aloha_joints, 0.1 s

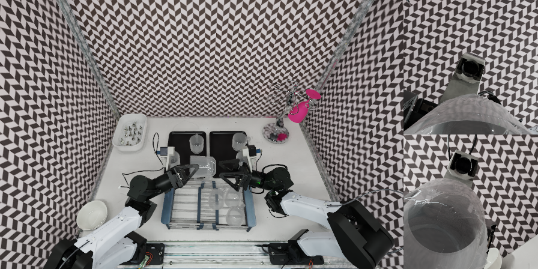R joints 33 77 25 69 -45 48, 224 -19 275, 19 96 20, 81 -4 -58, 91. L joints -27 56 19 56 39 -71, 218 77 303, 36 -90 25, -55 1 83, 73. Camera -112 52 887, 63 0 -78, 0 -100 0
[-0.478, 0.983, 0.332, 0.978, 0.689, -1.232, 0.80, 0.574, 1.340, 0.429, 1.206, -0.783, 0.840, 1.00]

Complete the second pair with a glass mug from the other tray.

[-0.478, 0.984, 0.332, 0.978, 0.689, -1.232, 0.36, 0.632, 1.347, 0.484, 1.243, -0.726, 0.791, 1.00]
